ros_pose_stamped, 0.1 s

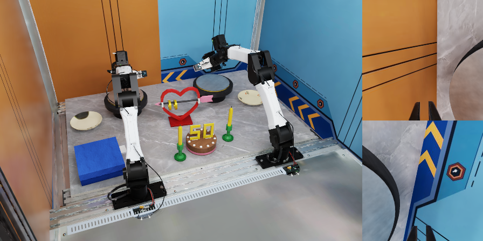R 634 -217 144, 73 23 -65, 62 20 76, 11. L 650 226 143, 81 -8 -59, -58 6 -81, 11. Camera -760 404 920, 75 -26 -60, -33 -94 0
right_pose: {position: {x: 0.6339, y: -0.2171, z: 0.1444}, orientation: {x: 0.533, y: 0.734, z: 0.339, w: 0.248}}
right_gripper: {position: 0.0108}
left_pose: {position: {x: 0.6503, y: 0.2262, z: 0.1430}, orientation: {x: -0.597, y: 0.661, z: -0.337, w: 0.304}}
left_gripper: {position: 0.0110}

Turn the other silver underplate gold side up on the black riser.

right_pose: {position: {x: 0.6510, y: -0.2103, z: 0.1139}, orientation: {x: 0.554, y: 0.740, z: 0.307, w: 0.224}}
right_gripper: {position: 0.0097}
left_pose: {position: {x: 0.6712, y: 0.2236, z: 0.1140}, orientation: {x: -0.606, y: 0.677, z: -0.312, w: 0.279}}
left_gripper: {position: 0.0099}
